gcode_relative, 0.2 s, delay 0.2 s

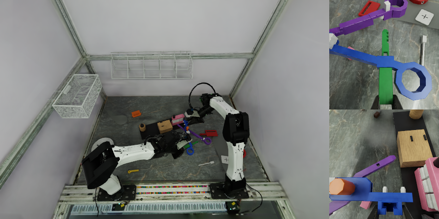R 391 -120 121, -19 69 -69, 97 26 -1, 26. L 209 -63 117, 28 -67 -69, -92 -40 1, 15. Camera -114 58 871, 64 -2 -77, -2 -100 1

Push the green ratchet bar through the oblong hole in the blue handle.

T1 G91 G1 X0.0 Y0.0 Z0.0 A0.0 B0.0 C0.0 S14.1
T2 G91 G1 X0.2 Y-0.1 Z0.4 A-0.2 B-0.1 C0.0 S30.0
